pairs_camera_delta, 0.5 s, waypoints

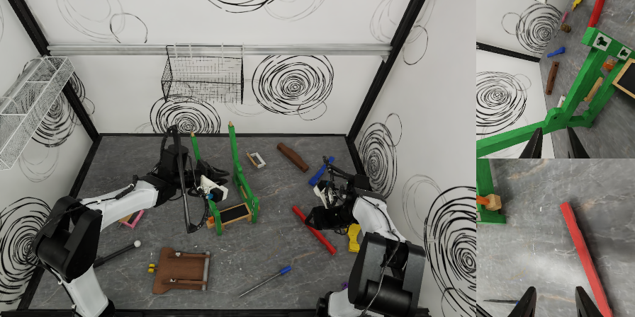R 243 204 881, -44 34 83, 90 11 43, 38. L -44 60 876, 85 -1 52, -22 90 37, 26. Camera 897, 1 -64 -77

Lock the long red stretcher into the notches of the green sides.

R: position x=+30 y=+27 z=+16 rotation rx=+18.1 ry=+1.7 rz=-26.5 | L: position x=+0 y=+0 z=+0 rotation rx=+0.1 ry=+0.0 rz=-0.3 grip=+1
